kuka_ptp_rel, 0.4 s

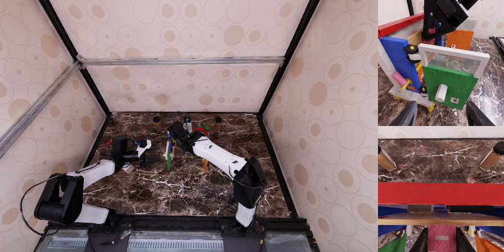R joints 46 101 88 -45 30 39, 367 -47 194, 67 -2 -74, -3 -100 0, 30. L joints -10 83 36 11 62 32, 297 108 162, 25 -93 -26, -97 -26 0, 63. Camera -121 -72 885, 64 2 -77, 2 -100 -1

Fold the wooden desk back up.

R: PTP_REL {A1 -3.57, A2 7.73, A3 14.94, A4 -13.47, A5 -7.29, A6 -0.58}
R: GRIP(27.9)
L: GRIP(63.7)
